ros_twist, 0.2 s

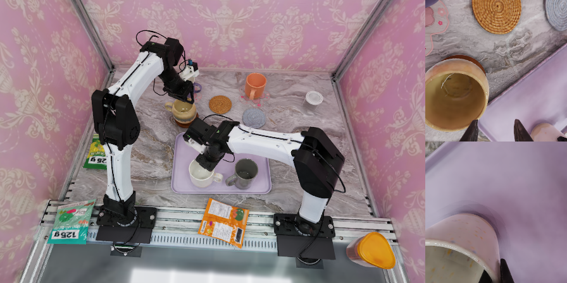R 195 35 85, 14 20 -97, 84 -55 1, 8. L 414 124 161, 6 -36 -93, -50 -82 28, 35. Camera -151 -1 841, 49 3 -87, 5 -100 0

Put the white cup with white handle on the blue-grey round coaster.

right_twist: {linear: {x: -0.001, y: 0.003, z: 0.071}, angular: {x: 0.00, y: 0.00, z: 0.00}}
right_gripper: {position: 0.000}
left_twist: {linear: {x: 0.000, y: 0.000, z: 0.000}, angular: {x: 0.00, y: 0.00, z: 0.00}}
left_gripper: {position: 0.035}
